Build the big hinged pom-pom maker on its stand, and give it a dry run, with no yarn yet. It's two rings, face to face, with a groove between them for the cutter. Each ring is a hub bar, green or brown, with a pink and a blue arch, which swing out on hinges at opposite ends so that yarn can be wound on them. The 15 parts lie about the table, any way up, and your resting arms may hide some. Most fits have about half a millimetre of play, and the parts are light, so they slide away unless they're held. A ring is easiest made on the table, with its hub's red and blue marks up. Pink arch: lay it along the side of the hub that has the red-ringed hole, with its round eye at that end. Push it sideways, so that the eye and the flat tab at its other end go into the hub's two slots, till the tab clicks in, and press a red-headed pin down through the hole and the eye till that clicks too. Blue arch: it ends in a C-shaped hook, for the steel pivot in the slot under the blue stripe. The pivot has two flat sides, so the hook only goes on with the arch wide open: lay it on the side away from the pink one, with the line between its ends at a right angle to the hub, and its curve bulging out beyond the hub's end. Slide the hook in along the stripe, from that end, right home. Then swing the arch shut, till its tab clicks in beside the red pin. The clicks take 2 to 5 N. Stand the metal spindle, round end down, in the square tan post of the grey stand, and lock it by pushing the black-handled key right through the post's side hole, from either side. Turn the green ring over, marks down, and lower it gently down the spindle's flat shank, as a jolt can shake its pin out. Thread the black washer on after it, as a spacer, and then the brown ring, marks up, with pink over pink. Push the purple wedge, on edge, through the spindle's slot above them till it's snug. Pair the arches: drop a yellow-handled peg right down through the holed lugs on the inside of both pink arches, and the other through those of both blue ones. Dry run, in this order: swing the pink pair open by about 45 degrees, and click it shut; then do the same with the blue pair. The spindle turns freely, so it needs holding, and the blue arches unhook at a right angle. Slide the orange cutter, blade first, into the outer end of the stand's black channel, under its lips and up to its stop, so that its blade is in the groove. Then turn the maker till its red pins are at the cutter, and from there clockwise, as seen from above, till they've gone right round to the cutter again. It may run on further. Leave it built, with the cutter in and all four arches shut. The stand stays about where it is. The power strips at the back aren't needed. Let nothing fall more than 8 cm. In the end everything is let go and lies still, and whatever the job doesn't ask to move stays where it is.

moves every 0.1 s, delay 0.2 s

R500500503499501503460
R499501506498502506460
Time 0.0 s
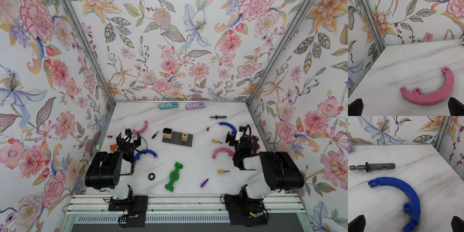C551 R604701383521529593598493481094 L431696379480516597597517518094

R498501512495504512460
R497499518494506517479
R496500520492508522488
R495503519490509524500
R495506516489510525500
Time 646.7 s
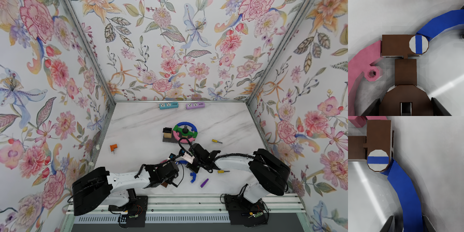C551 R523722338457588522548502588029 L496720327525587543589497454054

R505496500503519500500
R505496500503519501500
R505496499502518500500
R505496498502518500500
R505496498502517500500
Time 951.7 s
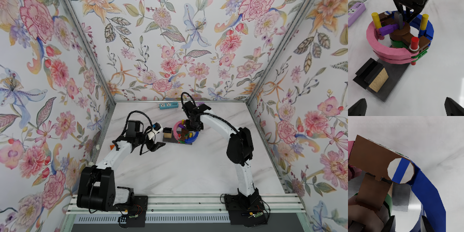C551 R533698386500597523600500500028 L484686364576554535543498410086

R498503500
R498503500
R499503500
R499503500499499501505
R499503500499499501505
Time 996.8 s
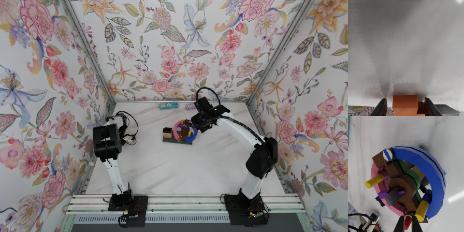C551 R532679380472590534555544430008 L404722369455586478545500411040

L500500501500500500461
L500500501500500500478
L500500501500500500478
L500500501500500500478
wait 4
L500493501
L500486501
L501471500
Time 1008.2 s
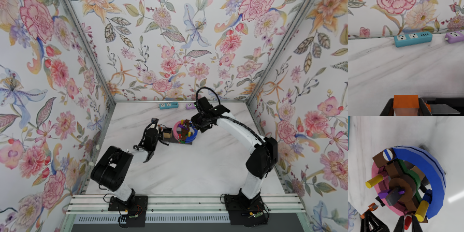C551 R532679380472590534555545430008 L476695391511535593599498489024

L500504501
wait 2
L501501501
L502501501
L504501501
L506500500
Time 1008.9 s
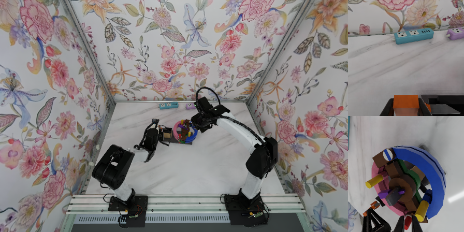C551 R532679380472590534555545430008 L476697391511536593599499489024

L506500501
L506499501
L508499501
L509498501
L508497502
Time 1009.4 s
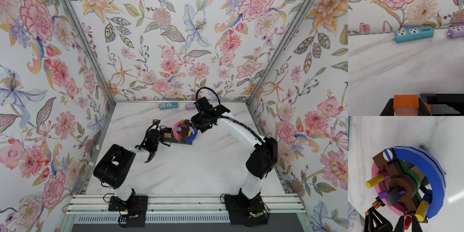C551 R532679380472590534555545430008 L477698390509536593600500490024

L508497502500503499490
L508497502500504499490
L508497502500504499490
L508497502500503499490
L508497502500503499490
L508498502500503499490
L508497502500504499490
L508497502500503499490
L508497502500503499490
L508497502500503499490
L508497502500504499490
L508497502500503499490
L508497502500503499490
L508497502500503499490
L508497502500503499490
L508497502500503499490
L507497502500503498490
L507498501500504498490
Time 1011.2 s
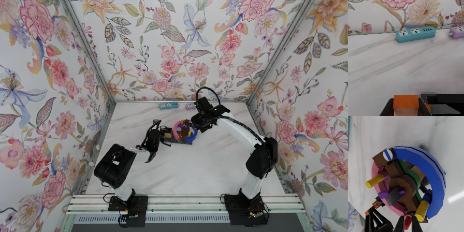C551 R532679380472590534555545430008 L477698390507536593600500492024

L507498501501504498490
L507498501501504498490
L507498501501504498490
L507498501501504498490
L507497501501504498490
L507497500500504498490
L507497500500504498490
L507497500500503498490
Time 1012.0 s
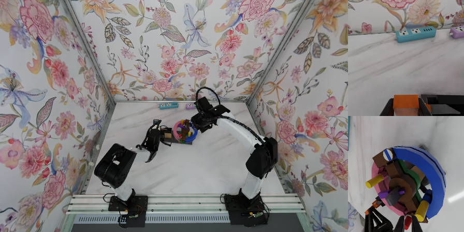C551 R532679380472590534555545430008 L477698391507537593600501492024

L507497500500504498490
L507497500500504498490
L507497500500503498490
L507497500500503498490
L507497500500504498490
L507497500500504498490
L507497500500504498490
L506496500500503498490
L505495500500504498490
L503494500500503499490
L502492500501503499490
L501491500501503499490
L500490500501503499490
L500489500
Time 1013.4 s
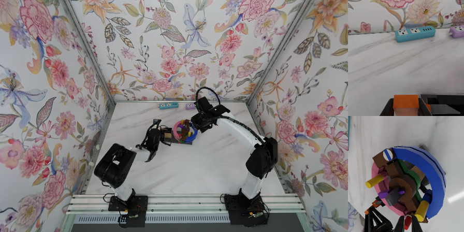C551 R532679380472590534555545430008 L477698391508537592600500491024

L500489499
L500489499
L500489499
L500489499
L500489499
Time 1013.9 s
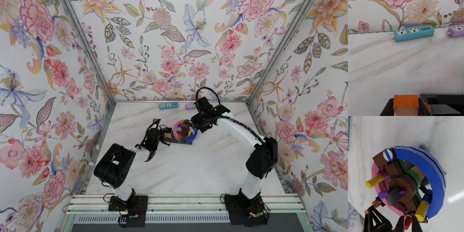C551 R532679380472590534555545430008 L477698391510538592599499490024

L500490499
L500492500
L496497501
L490502501500495502490
L487503501500493502490
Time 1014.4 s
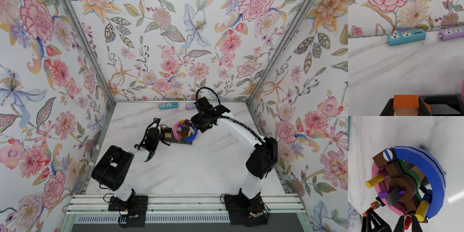C551 R532679380472590534555545430008 L480695391516536592599497484024

L486503502500492502490
L486503502500492503490
L486503502500492503490
L485503502500492503490
L485504502500492503490
L485504501500492503490
L485504501500492503490
L485504502500492503490
L485504501500492503490
L485504501500492503490
L485504501500492503490
L485504501500492503490
L485504501500492503490
L486504501500493502490
L487504501500493502490
L489504501500494502490
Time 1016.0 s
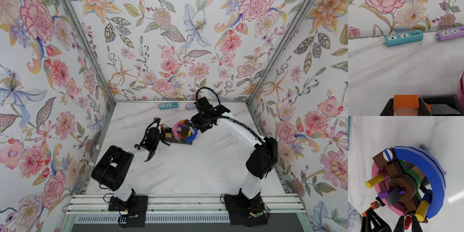C551 R532679380472590534555545430008 L481694391518536592598497482024

L490505500500495502490
L491505500499496502490
L491505500499496501490
L492505500499496501490
L492505500499496501490
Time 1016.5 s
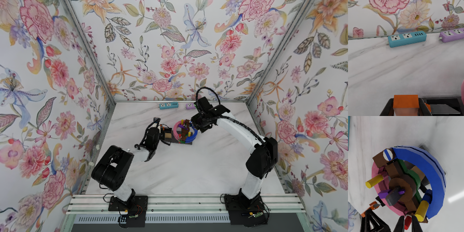C551 R532679380472590534555545430008 L479694391515535592599497485024

L492505500499496502490
L492505500499496502490
L492505500499496502490
L492505500499496501490
L492505500499497501490
L493505500499497501490
L494505499499497501490
L495505499
L494505499
L494505499
L494506499
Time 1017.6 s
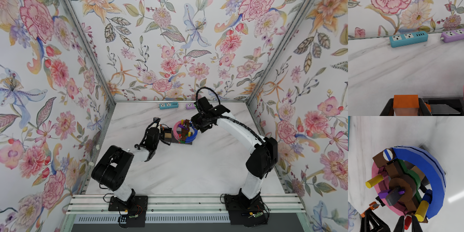C551 R532679380472590534555545430008 L479694391514535593599498486024

L494506499
L494505499
L494505499
L494506499
L494506499
L494505499
L494505499
L494505499
L494505499
L494506499
L495506499
L497505499
L497506499
L497506499
L498506499
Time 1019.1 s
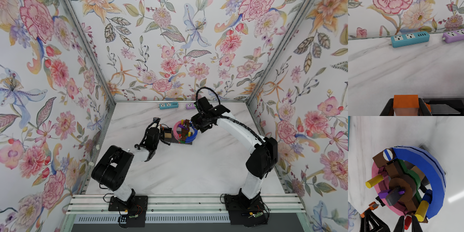C551 R532679380472590534555545430008 L478694391512535593599498487024

L500506498
L502507498
L502507499
L504508499
L504508499
L503508499
L502508500
L501507500
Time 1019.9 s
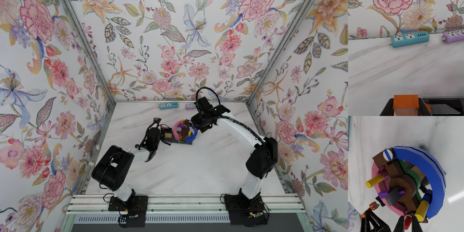C551 R532679380472590534555545430008 L479694391512535593599498488024

L501508500
L501507500
L501508500
L501508500
L501508500
L501508500
L501508500
L501507500
L501504500
hold
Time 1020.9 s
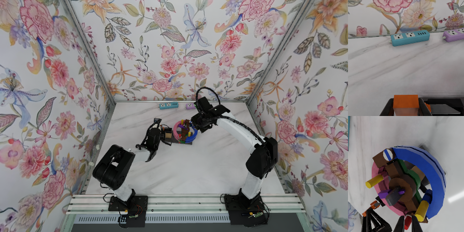C551 R532679380472590534555545430008 L479695391511536593599499488024

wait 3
L501501500
L503502499
L504503499
L503503499
L503503499
L502501499
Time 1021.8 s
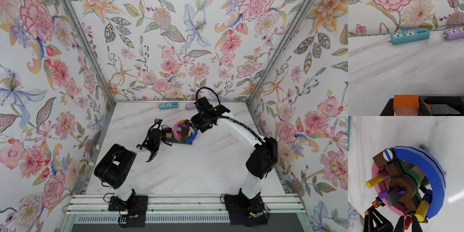C551 R532679380472590534555545430008 L480697391511536593599499489024

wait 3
L500501500
L502501500
L503500499
L505501499
L506500499
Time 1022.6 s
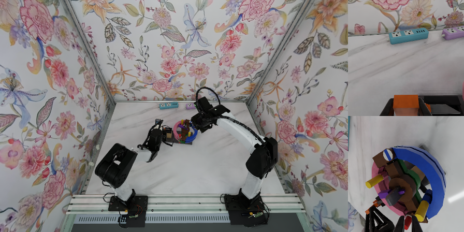C551 R532679380472590534555545430008 L481697391511536593599499489024

L506500500
L508500500
L510500500
L511500499
L511500499
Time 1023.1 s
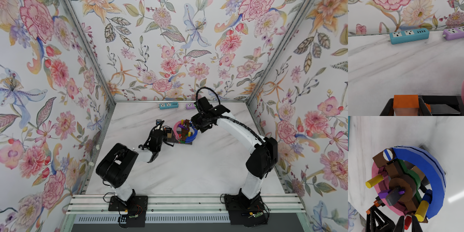C551 R532679380472590534555545430008 L482697390509535593600499490024

L509500500
L510500500
L508501500
L506500500
L505500500
